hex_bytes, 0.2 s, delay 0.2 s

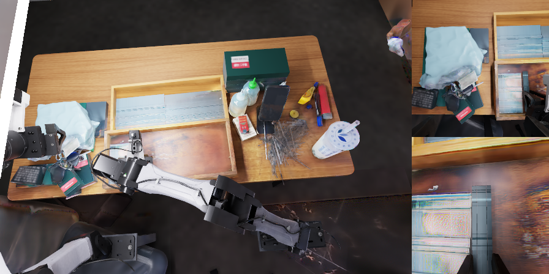R -234 802 198, -18 86 48, 98 15 9, 20. L -400 554 197, -3 87 49, 100 0 7, 92. Camera 857, -1 94 33, 100 1 0

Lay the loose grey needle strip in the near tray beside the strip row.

8037F7803809804804A3F800800800800800800000
